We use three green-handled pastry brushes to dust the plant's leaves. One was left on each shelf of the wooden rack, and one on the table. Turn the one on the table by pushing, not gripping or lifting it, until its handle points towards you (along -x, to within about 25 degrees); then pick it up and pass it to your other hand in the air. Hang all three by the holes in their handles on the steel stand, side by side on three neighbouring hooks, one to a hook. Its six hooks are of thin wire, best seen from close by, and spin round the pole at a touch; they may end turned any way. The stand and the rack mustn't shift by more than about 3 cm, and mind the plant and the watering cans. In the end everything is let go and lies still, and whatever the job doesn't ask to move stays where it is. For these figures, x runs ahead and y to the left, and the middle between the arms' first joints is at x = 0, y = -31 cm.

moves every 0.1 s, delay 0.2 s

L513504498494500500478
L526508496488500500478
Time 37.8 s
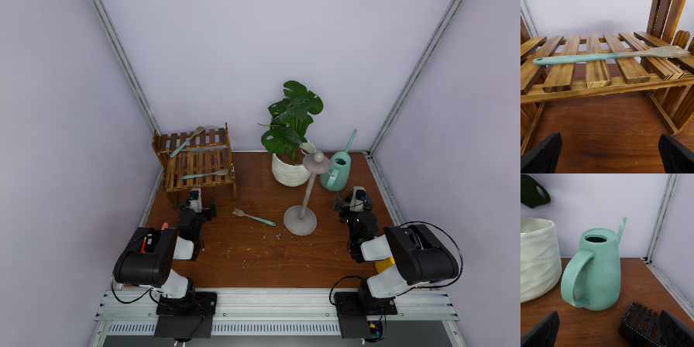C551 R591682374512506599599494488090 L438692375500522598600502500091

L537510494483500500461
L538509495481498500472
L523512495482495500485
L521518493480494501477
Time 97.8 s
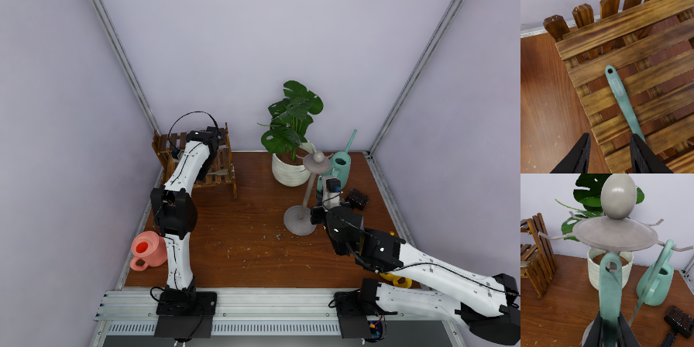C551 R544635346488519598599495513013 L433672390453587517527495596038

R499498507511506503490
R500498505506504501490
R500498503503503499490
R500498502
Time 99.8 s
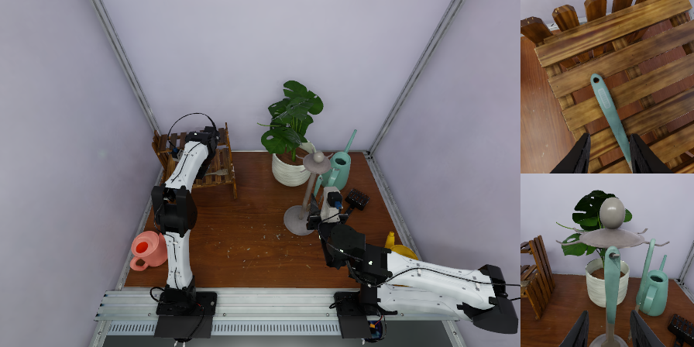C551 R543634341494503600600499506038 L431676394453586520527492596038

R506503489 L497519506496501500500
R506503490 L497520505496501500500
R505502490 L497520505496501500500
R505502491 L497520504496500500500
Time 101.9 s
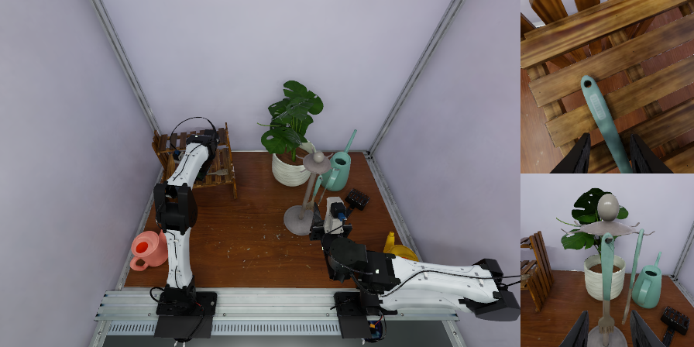C551 R544635334495504600600498505038 L430682396454587518527495596038

L500502497498500500483
L501503496498500500489
L501502497498500500489
L500502497498500500489
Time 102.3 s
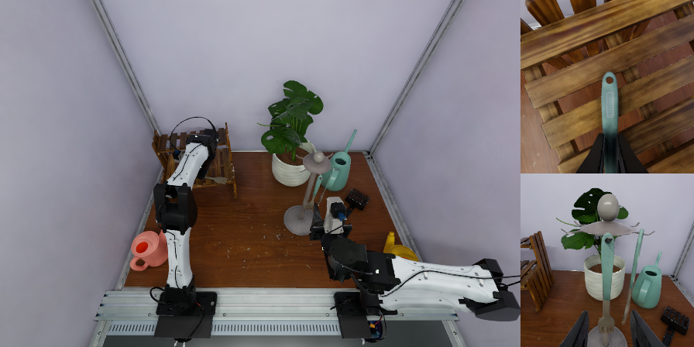C551 R544635334495504600600498505038 L430681397453586519527493596012

L501493487
L501483478
L507474469501504500490
L513464462503508500490
L521458467509514501490
L529454480516520501490
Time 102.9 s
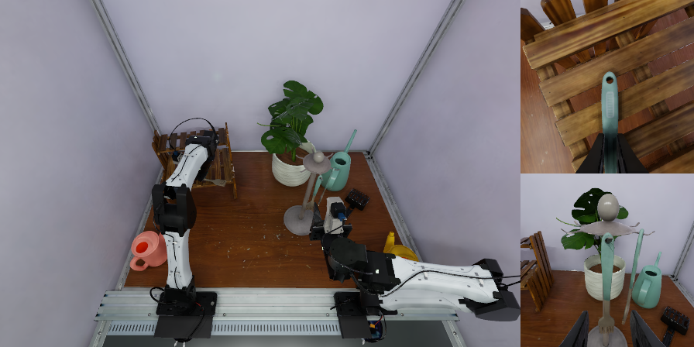C551 R544635334495504600600498505038 L429681392453587517528497596012

L532457489520523502490
L531459496523524502490
L530460500524524502490
L530459501525524501490
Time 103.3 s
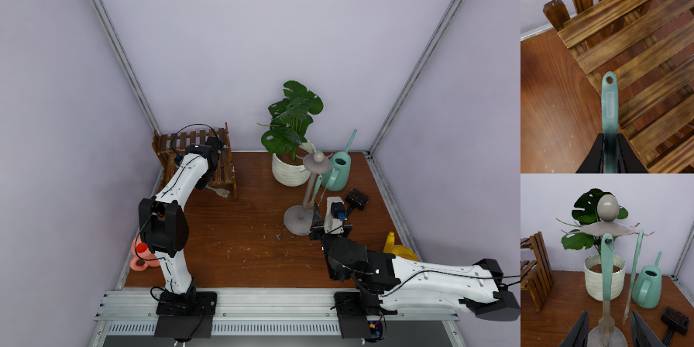C551 R544635334495504600600498505038 L437674381457586529545493589012

L531456501525524501490
L532455501525524501490
L533455500525524501490
L533456499525524500490
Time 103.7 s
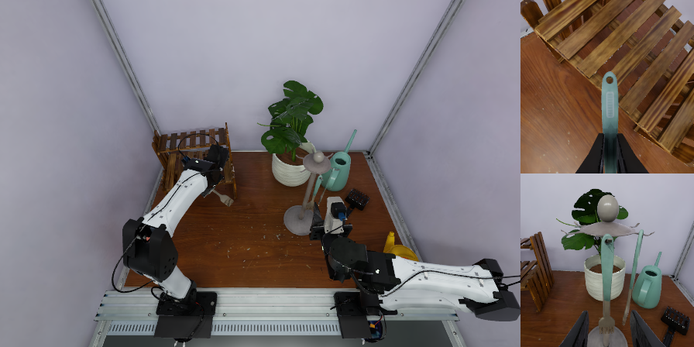C551 R544635334495504600600498505038 L446669376466580549566483573012

L534456498525524499490
L535454498526525499490
L536453497526525498490
L536452496526525498490
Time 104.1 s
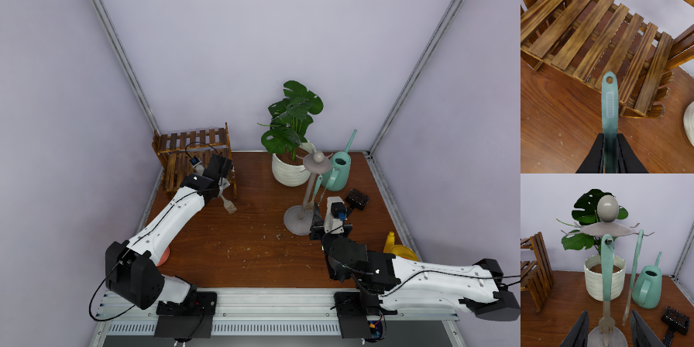C551 R544635334495503600600498505038 L455664372480572566582475552012

L536451496526525497490
L537450495526525497490
L537450494525525497490
L538449492526525496490
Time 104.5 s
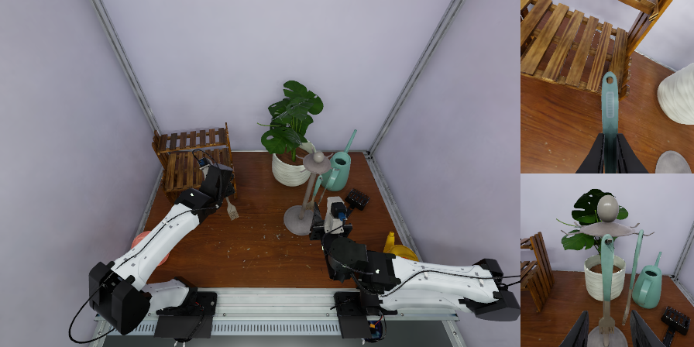C551 R544635334495503600600498505038 L465658369497562579592471526012

L537448491526525496490
L537447489526526495490
L537445489526526495490
L538445487526526495490
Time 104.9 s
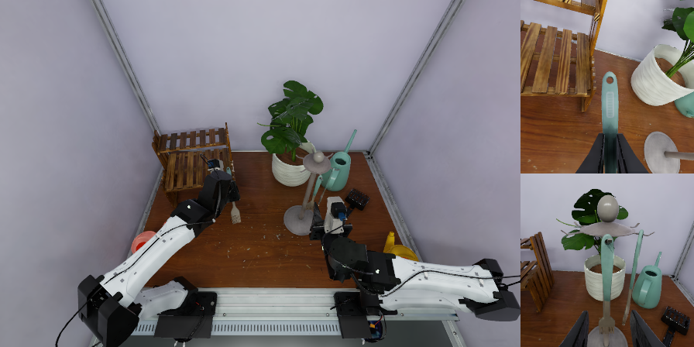C551 R544635334495503600600498505038 L474653365517552584595470499012

L538445485526526495490
L538444483526527494490
L537443482526527494490
L537442481527527493490
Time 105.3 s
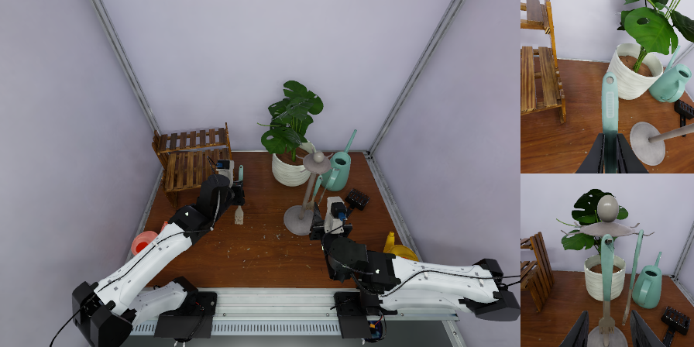C551 R544635334495503600600498505038 L484648362537541583592473472012

L537442479527527493490
L537442478527528493490
L536441476527528493490
L536441475527528493490
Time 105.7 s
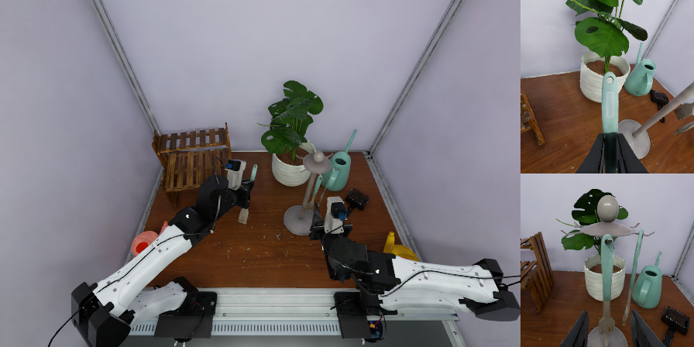C551 R544635334495503600600498505038 L494643358557532576582478448012

L535443476526527493490
L532443477525525492490
L527441479524521491490
L523443481522516490490
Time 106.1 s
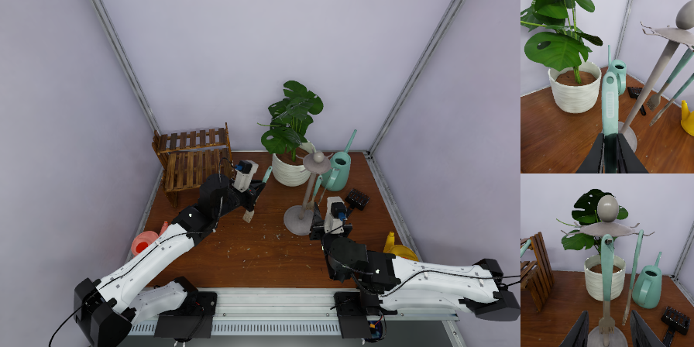C551 R544635334495503600600498505038 L503639354574525562567485427012

L519448483519511489490
L515453486517507490490
L512456489515505490490
L510458491515504490490
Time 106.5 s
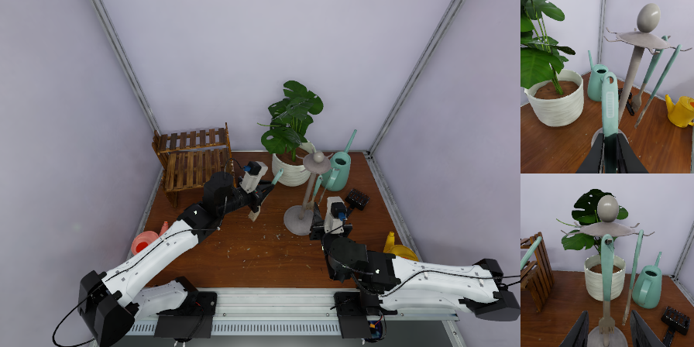C551 R544635334495503600600498505038 L510637350582521553555490417012

L509458492514503489490
L508458492514502489490
L506459492514502490490
L503460494513501490490
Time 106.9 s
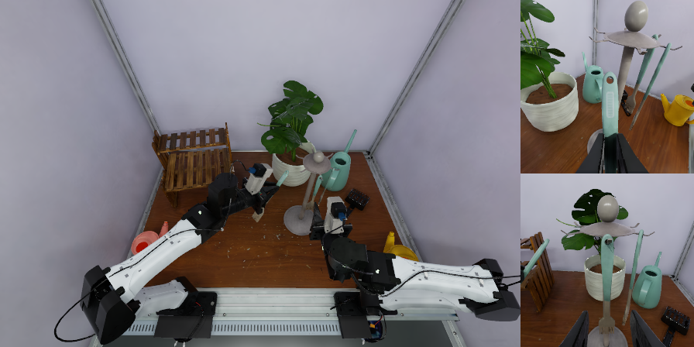C551 R544635334495503600600498505038 L513637349584520550552491415012

L500461496513500490490
L500461496512500490490
L499461496512500490490
L499462495512500491490
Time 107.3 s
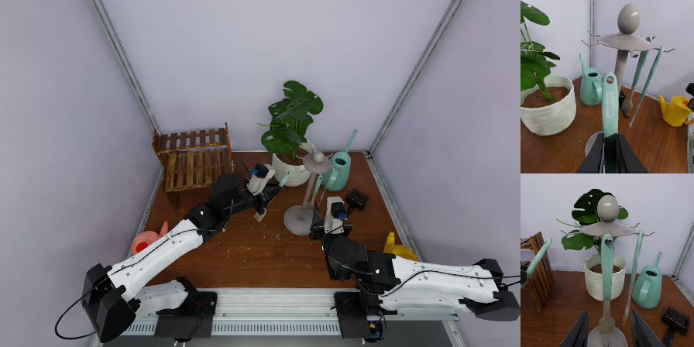C551 R544635334495504600600498505038 L515637349585518549551492414012

L499464496511499491490
L498468496509499492490
L497474497507500494490
L498483499505500496490
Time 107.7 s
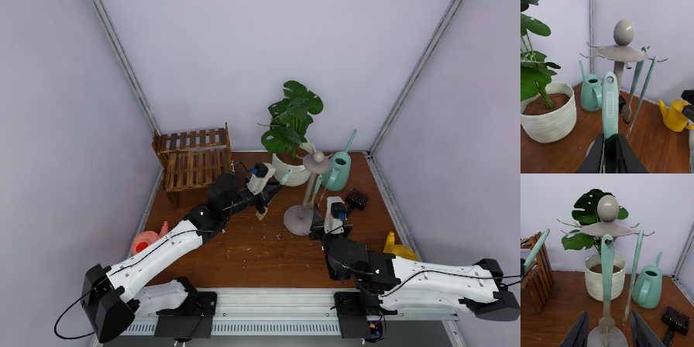C551 R544635334495504600600498505038 L515633348586513550551495414012

L499491500502500498490
L500497501
hold
hold
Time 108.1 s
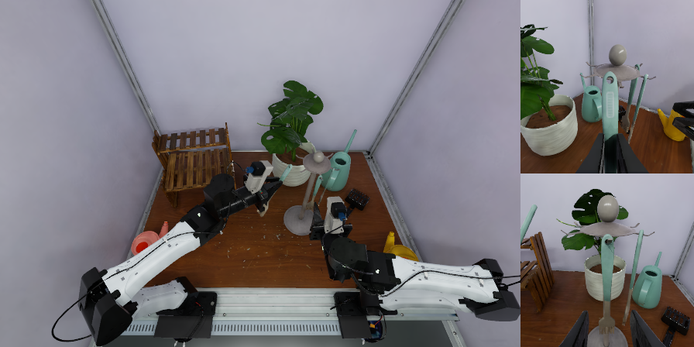C551 R544635334495504600600498505038 L515627347586506550550497414012

hold
L500502501
L500502501
L500502500
L500503500
